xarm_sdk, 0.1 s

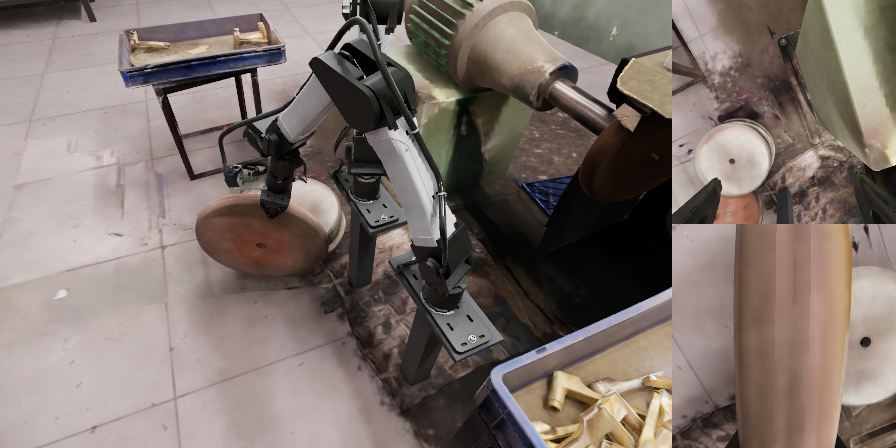R -195 253 298, -21 22 -95, 44 89 11, 34. L 190 534 568, 15 30 -94, 89 -45 0, 92. Camera -323 -420 952, 28 63 -73, 92 -40 0
right.set_servo_cartesian([-195.0, 253.1, 297.9, 173.4, -16.5, 155.9])
right.set_gripper_position(311)
left.set_servo_cartesian([189.9, 534.1, 567.8, -179.8, -19.8, 63.3])
left.set_gripper_position(850)

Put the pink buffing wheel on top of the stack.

right.set_servo_cartesian([-220.4, 263.4, 332.7, 171.7, -18.5, 154.2])
right.set_gripper_position(0)
left.set_servo_cartesian([189.9, 534.1, 567.9, -179.8, -19.9, 63.3])
